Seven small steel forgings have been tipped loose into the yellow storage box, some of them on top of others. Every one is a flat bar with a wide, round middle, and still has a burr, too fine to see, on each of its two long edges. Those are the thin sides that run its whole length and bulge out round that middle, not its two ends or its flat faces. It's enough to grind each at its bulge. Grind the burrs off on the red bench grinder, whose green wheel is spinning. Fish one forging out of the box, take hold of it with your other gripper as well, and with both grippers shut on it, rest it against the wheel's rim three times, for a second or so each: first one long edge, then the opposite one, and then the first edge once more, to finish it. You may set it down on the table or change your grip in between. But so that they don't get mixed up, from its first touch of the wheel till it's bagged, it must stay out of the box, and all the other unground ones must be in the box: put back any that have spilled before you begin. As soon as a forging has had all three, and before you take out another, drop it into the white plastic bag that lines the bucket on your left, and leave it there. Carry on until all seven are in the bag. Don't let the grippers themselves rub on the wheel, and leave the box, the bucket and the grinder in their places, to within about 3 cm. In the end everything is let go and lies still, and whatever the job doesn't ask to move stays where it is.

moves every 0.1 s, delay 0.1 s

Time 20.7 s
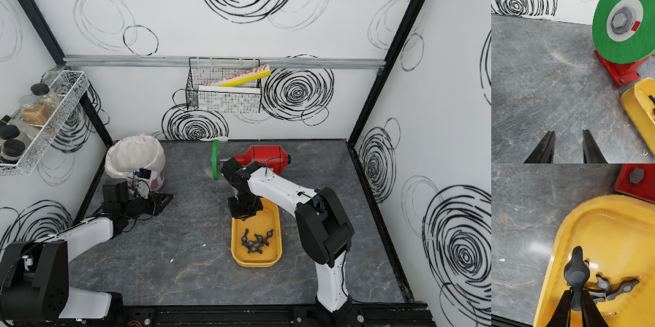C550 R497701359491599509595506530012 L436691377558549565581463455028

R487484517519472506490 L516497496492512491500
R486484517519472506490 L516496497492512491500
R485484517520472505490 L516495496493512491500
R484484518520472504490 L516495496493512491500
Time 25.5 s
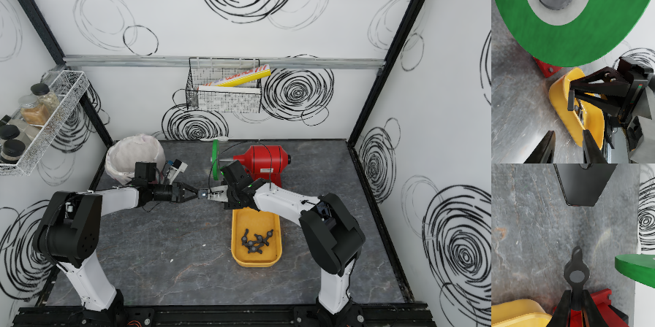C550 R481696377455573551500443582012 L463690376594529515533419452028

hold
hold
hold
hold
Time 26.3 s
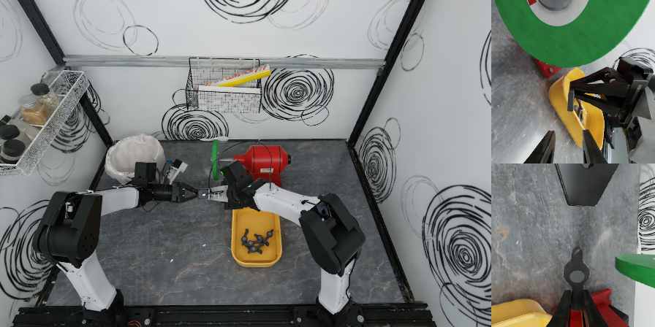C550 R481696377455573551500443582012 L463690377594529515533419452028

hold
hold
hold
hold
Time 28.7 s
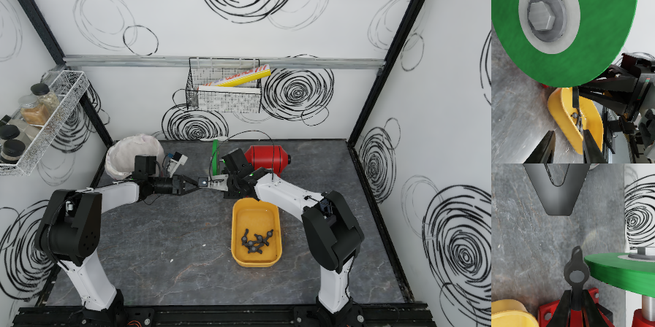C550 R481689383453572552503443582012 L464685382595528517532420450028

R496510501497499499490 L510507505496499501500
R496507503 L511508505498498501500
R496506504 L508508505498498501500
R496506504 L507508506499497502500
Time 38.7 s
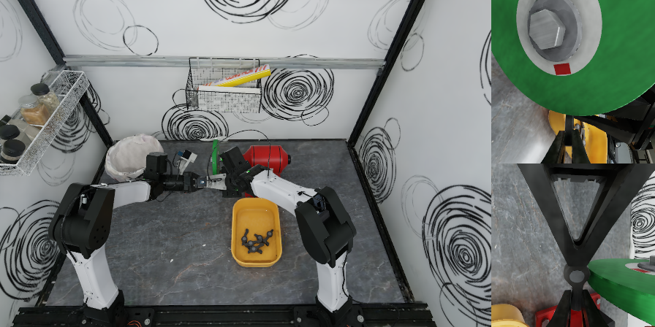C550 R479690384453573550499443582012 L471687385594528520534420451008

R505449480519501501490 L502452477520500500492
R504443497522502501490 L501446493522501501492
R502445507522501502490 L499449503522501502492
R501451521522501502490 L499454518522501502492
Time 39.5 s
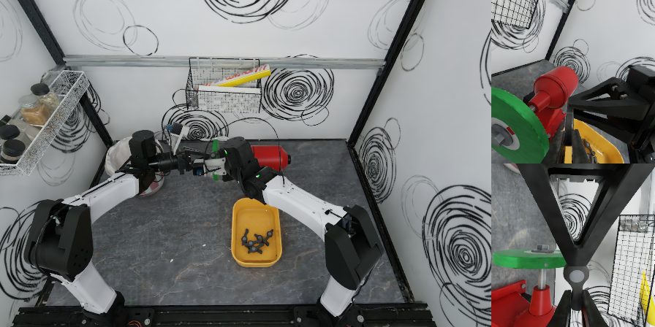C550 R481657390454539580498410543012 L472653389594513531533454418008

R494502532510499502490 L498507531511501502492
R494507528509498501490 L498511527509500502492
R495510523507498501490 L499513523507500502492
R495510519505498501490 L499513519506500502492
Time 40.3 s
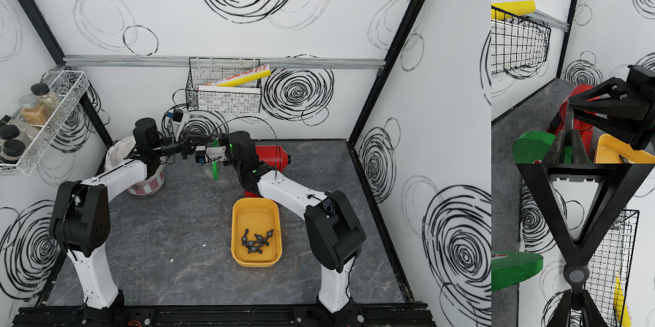C550 R480653407454517587499402518012 L472650406594504533533477409008

R496519506498498501490 L500521506498500503492
R496522506498498501490 L501524506498501503492
R498522505497498501490 L501524506498501503492
R499522503496499501490 L501524504496501503492
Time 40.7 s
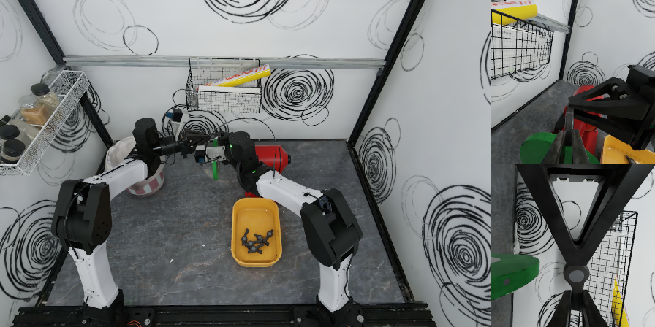C550 R480653409453513587499401515012 L471650408594503534534481408008

R499521500495499501490 L501523502495501503492
R499520499494499501490 L501522501495501503492
R499521499494499501490 L501522500494501503492
R499521499494499501490 L501522500494501503492
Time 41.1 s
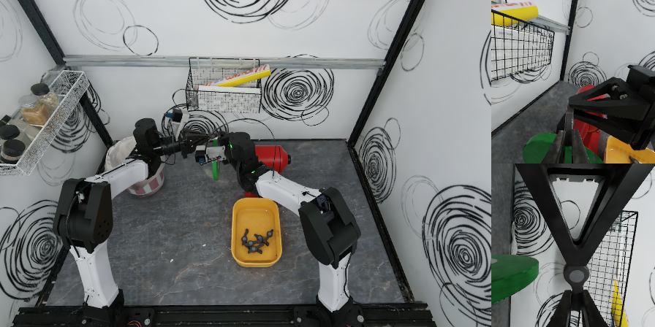C550 R480653410453512588499401513012 L471651408594502534534483408008

R499521499494499501490 L501523501494501503492
R499521499493499501490 L501523500494501503492
R499519499493499501490 L501520500493501502492
R499513498495498500490 L501515499495500502492
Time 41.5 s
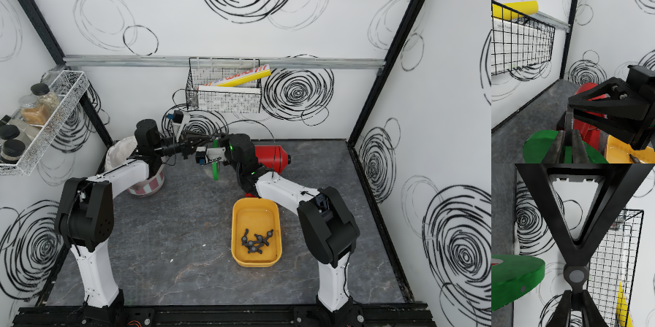C550 R480656410454513588500401514012 L471653409594503534534481408008

R499508498497498500490 L500510499496500501492
R499505498 L500507499
R498503498 L500506499
R498502498 L500505499
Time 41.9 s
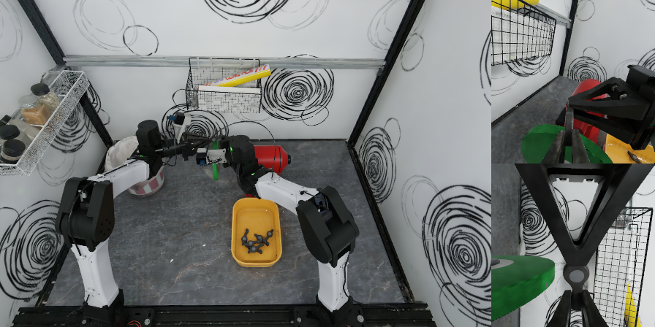C550 R480658410454515587501401517012 L472655409594505533534479408008

R498501498 L500504499
R498499499 L500502499
R499498499
R499497499
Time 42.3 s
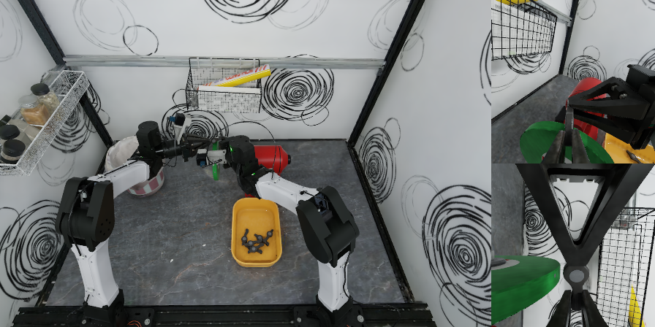C550 R480659410453516587501402519012 L472656409594506533534478409008

R499497499
R499496499
R499496499
R499496500
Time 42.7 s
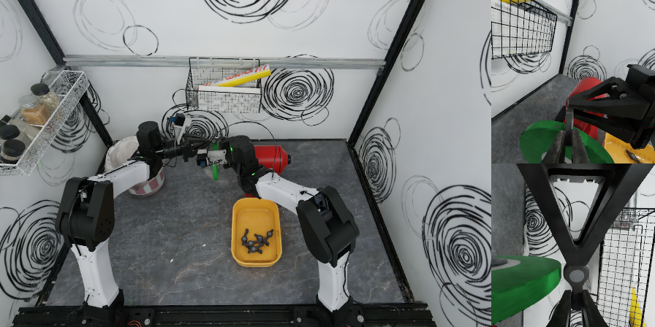C550 R480660410453517586501402519012 L471657408594506533534478409008

R499496500
R500496500
R500496500
R500496500
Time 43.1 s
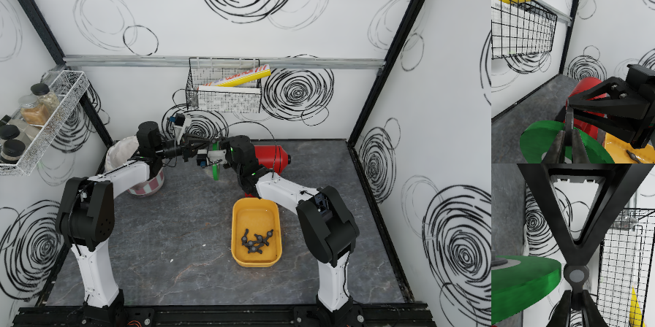C550 R480660410452517586500402519012 L471657408594506534534478409008

R500496500
R501496501
R501497501
R501497501
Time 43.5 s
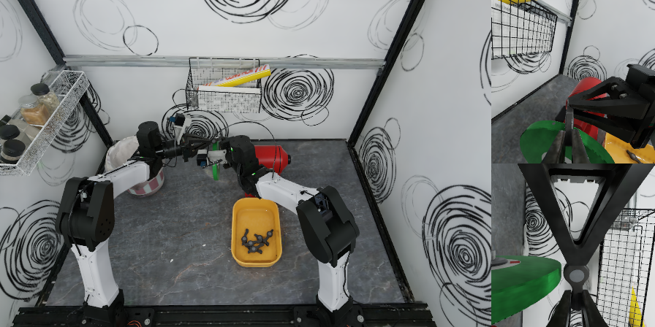C550 R480660410452517586500402519012 L471657408594506534534478409008

R500497500
R500498500 L500500500
R500499500 L499501500
R500500500 L499502500
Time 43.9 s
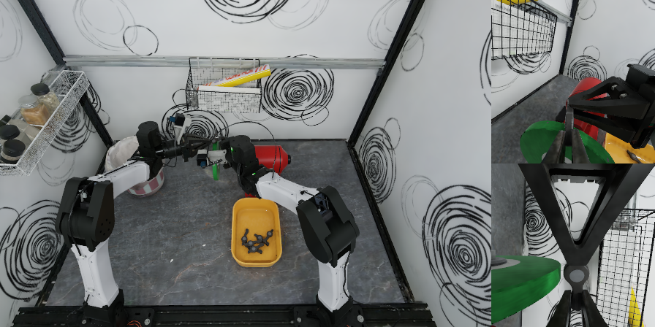C550 R480659410452516586500402518012 L471656409594506534534478409008

R500501500 L499504499
R500503500 L499505499
R500504500 L499506499
R500503500 L499505499
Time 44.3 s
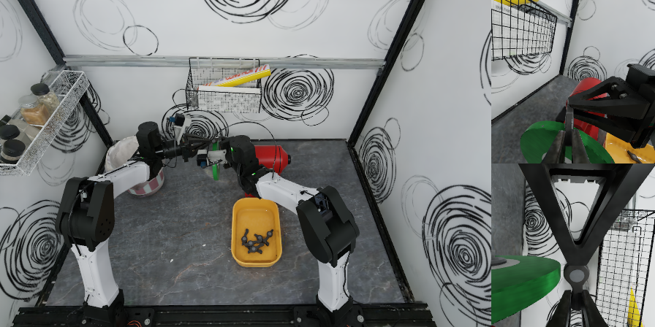C550 R480659410452516586499402518012 L471656408594505534534479408008

R500503500 L499505499
R500503501 L499505500
R500503501 L499505500
R500503501 L499505500
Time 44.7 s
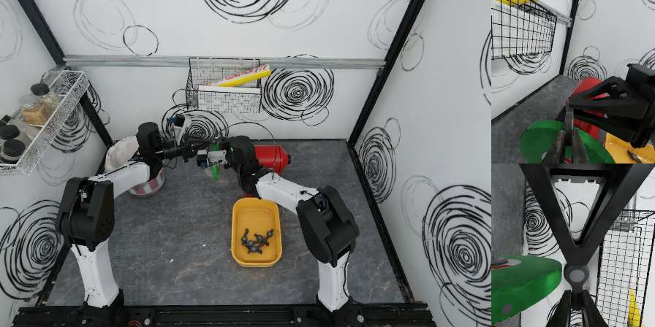C550 R480660410452516586499402518012 L471657408594505534534479408008

R500502501 L499504500
R500502501 L500504500
L500503500
L500503499
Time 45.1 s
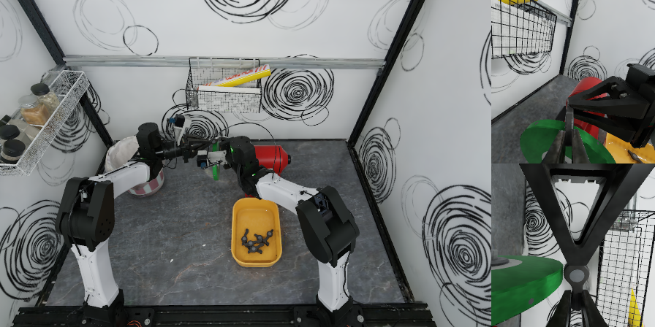C550 R480660410452516586499402518012 L471657408594505534534479408008

L500503500
L501503499
L501503499
L500502500
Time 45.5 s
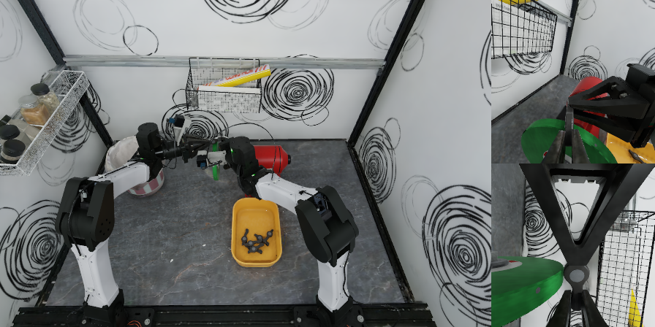C550 R479660410452516586499402517012 L471657408594505534534480408008

L500502500
hold
hold
hold
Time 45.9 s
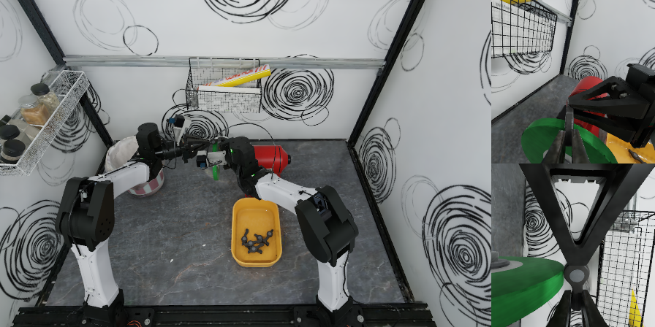C550 R479660410452516586499402517012 L471657408594505534534479408008

hold
hold
hold
hold
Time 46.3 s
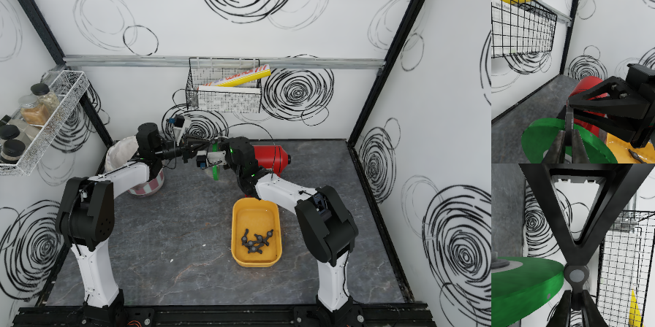C550 R479660410452516586499402517012 L471657408594505534534480408008

hold
hold
hold
hold
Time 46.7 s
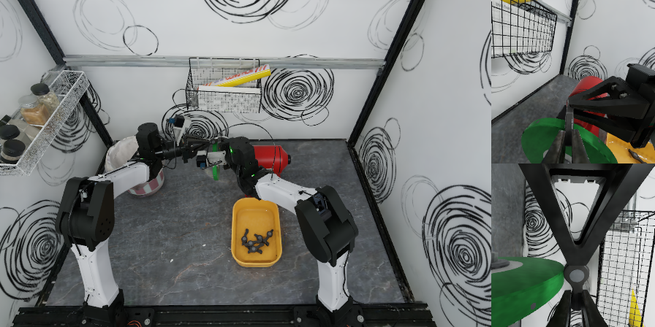C550 R479660410452516586500402517012 L471657408594505534534479408008

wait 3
R501496499 L501496499
R501492497 L501492497499500501492
R502486484494500501490 L502485485495500501492
R503480471489500501490 L502478472490499501492
R503485459484499500490 L502483459485499500492
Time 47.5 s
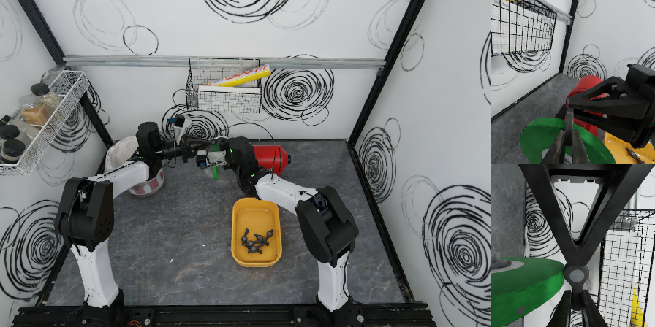C550 R479660409452516586501402519012 L471657408594507533534478408008

R503490452482499499490 L502488452483499500492
R504495456484499499490 L503493456485499500492
R505507459484500499490 L504505459484499500492
R505517461483500499490 L505515461483499500492
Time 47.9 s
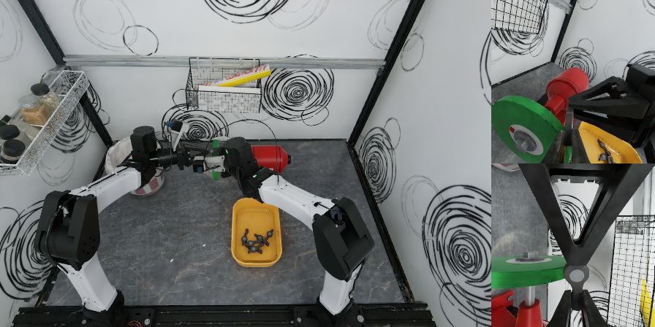C550 R479659395452534581501408539012 L471656395594514531534460415008

R505519463484500499490 L504518464484499499492
R505522468484500499490 L504520468484499499492
R505524472485500499490 L504522472485499499492
R504524475486500499490 L503522476486499500492
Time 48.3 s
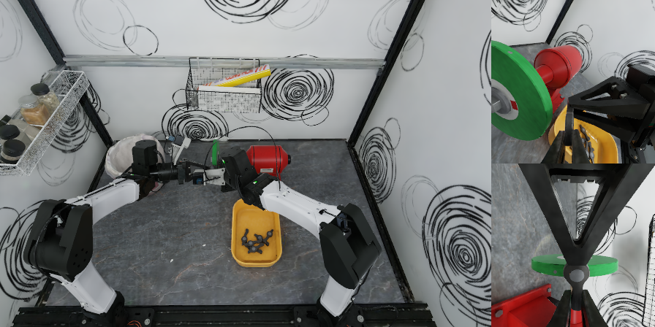C550 R479669384452550572501418558012 L471666384594520527534443425008

R504527481486500499490 L503526482486499500492
R503530487485500499490 L502528488486499499492
R502531492486499499490 L502530492486498499492
R500533500485499499490 L501532501486498500492
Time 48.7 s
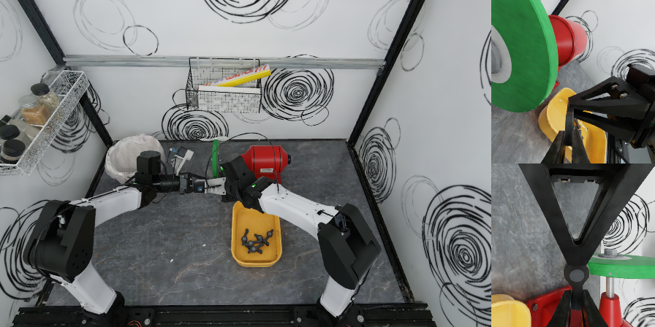C550 R480679378453562563501430571012 L472676379594525523534431436008

R499528507487498500490 L500527509488498500492
R499520512490498500490 L500520513490498500492
R498511514493498500490 L499510514494498500492
R499502511497499500490 L499502511498498500492
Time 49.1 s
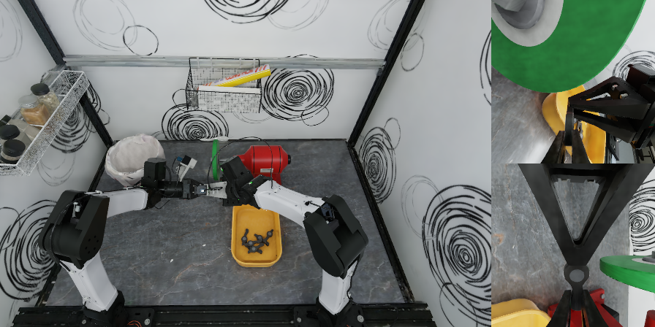C550 R480691378453572551501443582012 L472688379594529518534421449008

R498496512 L499497512500498500492
R499494513500499500490 L499494513501498500492
R498493515 L499493515501498500492
R498493515500498500490 L498493515
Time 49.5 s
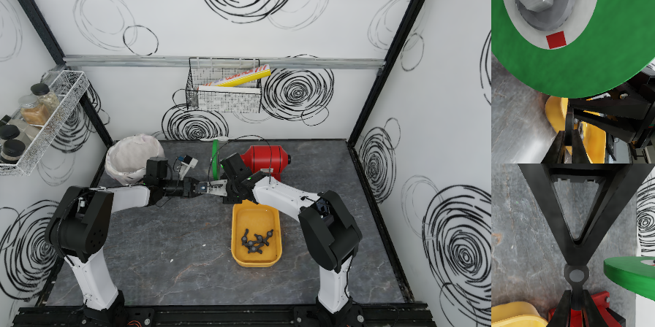C550 R480693380453574548501446584012 L472690382594529517534419453008

R498492513 L498493513501498500492
R498491512 L498492512
R499491511 L499491511503498500492
R498491510503499500490 L499491510503498500492
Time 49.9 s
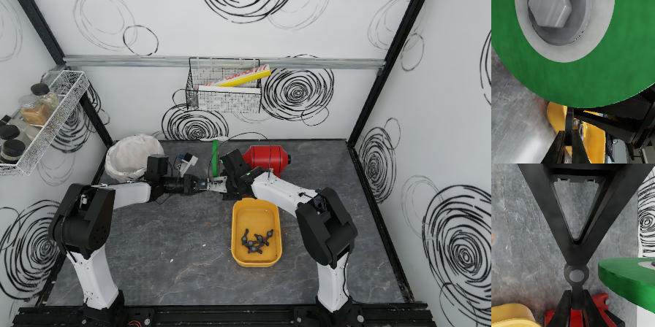C550 R480693383453575546501448585012 L472690384594530516534418455008

R498491510503499500490 L499491509504498500492
R498491509503498500490 L499491508504498500492
R498491508503498500490 L499491508504498500492
R499491507503498500490 L499491507504498500492
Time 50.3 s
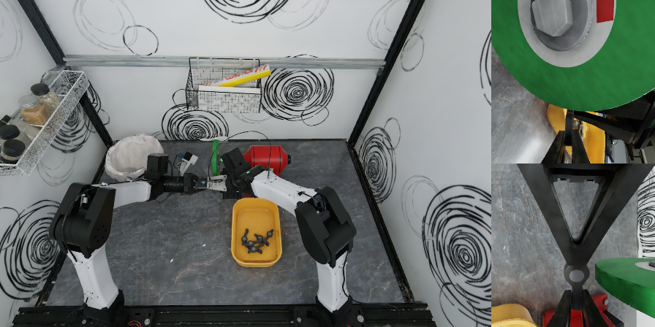C550 R480693383453575546501448586012 L471689385594530516534417455008

R499492507503499500490 L499492507504498500492
R499492507503499500490 L499492507504498500492
R499492507503499500490 L499493506504498500492
R499494505503499500490 L500494505503499500492
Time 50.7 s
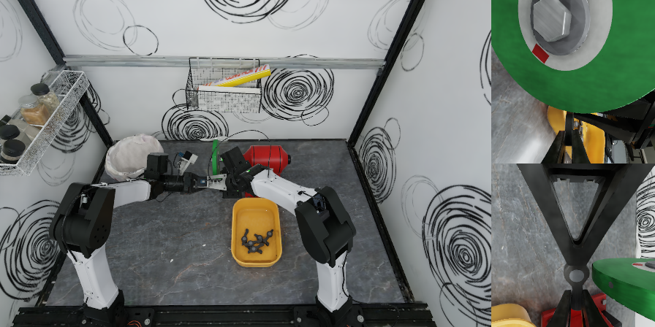C550 R480692384453575547501448585012 L471689386594529517534418455008

R499496503 L500495503503499500492
R499497502 L500496502
R499497501 L499497502
R499498501 L499497501
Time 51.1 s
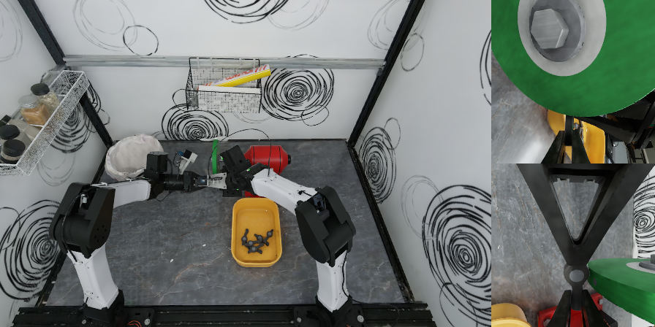C550 R480691385453575547501447585012 L471688386594529518534418454008

R499498501 L500498501
R499498500 L500498501
R499498500
L500498501
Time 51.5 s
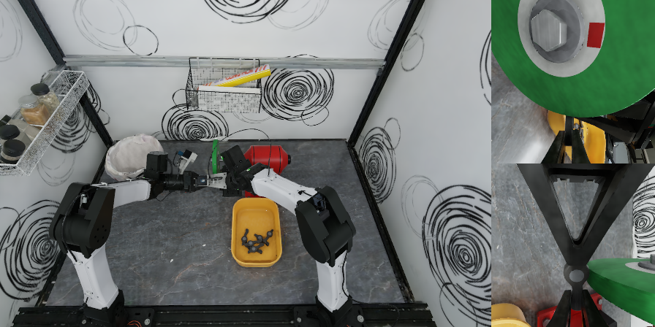C550 R480691385453574547500446584012 L471688387594529518534418453008

hold
L500498501
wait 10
R500500497 L500500496
R500502493500499500490 L499501492500499500492
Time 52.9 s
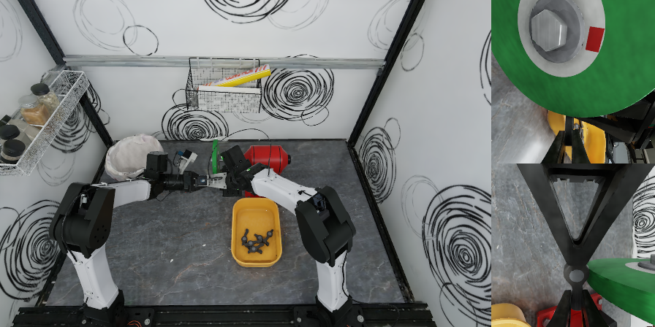C550 R480691385453574547500446584012 L471688387594529518534418453008

R501504488499499499514 L499504486
R503507483498500499514 L501506482498500498492
R506507482496501498512 L501508482496501498492
R507508481494500498500 L502507486497502498492
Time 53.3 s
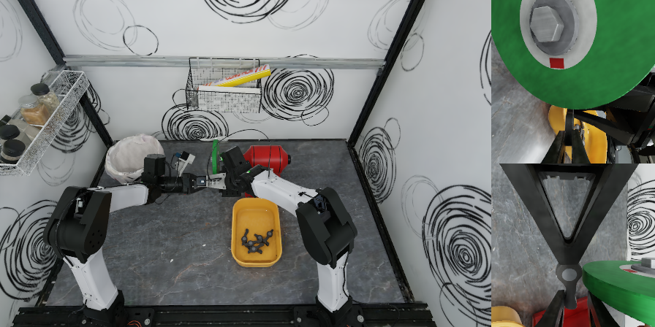C550 R479690385452572550500443582024 L470688384593529523536419454008

R511503480491503499500 L493501486497503499492
R515500477489505500500 L485496483497503499492
R519504474484510501500 L472493481497499502492
R522512471480514501500 L463493479495496504492
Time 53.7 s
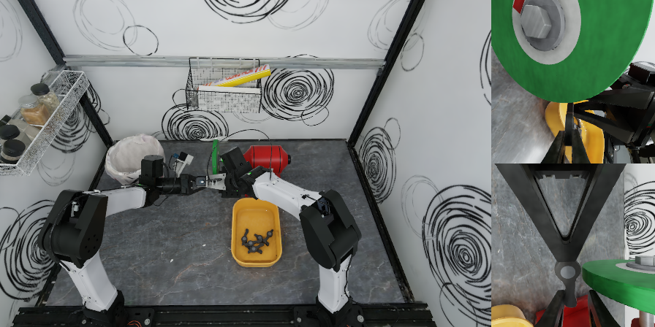C550 R479687383451570551503443582025 L469684382593528524536420453008

R522520472479514499500 L467498482495497504492
R525531469475515497500 L468495489497494506492
R527539466472516496500 L467493495499491508492
R527541465472515496500 L468492498499490509492
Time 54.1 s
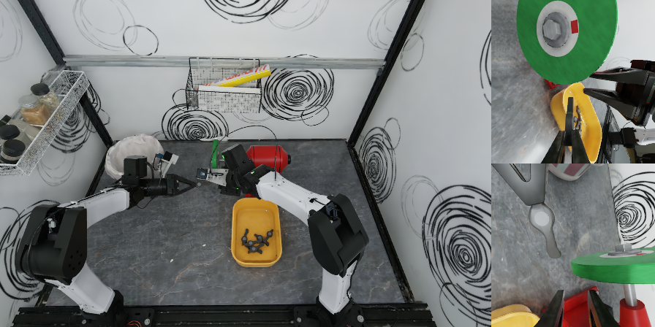C550 R480681383451568555516446582025 L459681379590532530542420457008

R528539464472516496500 L466489503500489509492
R528537464473516496500 L466488509500488510492
R528536464473516496500 L465485513501488510492
R528536463473516496500 L464479518503488510492
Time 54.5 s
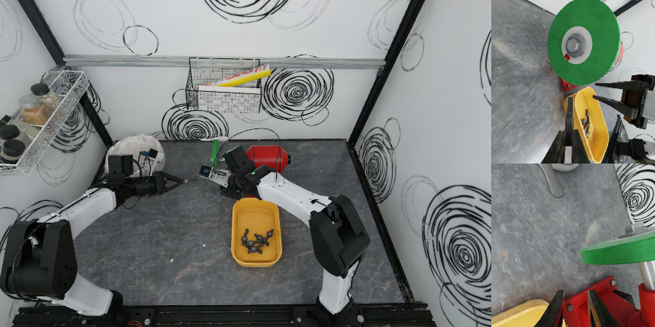C550 R482683380455572552532458585025 L447676381580541543557425466008

R529536463473517496500 L464478521503488510492
R529536462473517496500 L464479523502487510492
R529535462474518496500 L464481524502487511492
R529535463474518495500 L464484525501487511492
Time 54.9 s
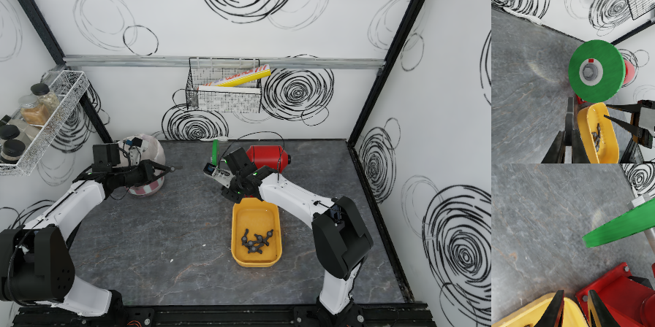C550 R485685378458575551545468584025 L437669387570546555567431472008

R530534463474518495500 L463486527501487511492
R527533465477513494500 L473495520500491508492
R527533463477513494500 L472502523498491508492
R528533463476514494500 L469506525497490509492
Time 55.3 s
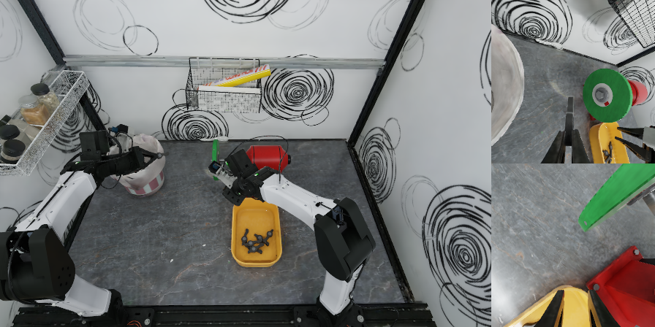C550 R487686375463579549559479578025 L426661394555550567578440481008

R529533462475516495500 L464502532498488510492
R530533461475518495500 L460504533500486511492
R531532460475519495500 L459508533500486511492
R531532461475519494500 L460513531499486511492
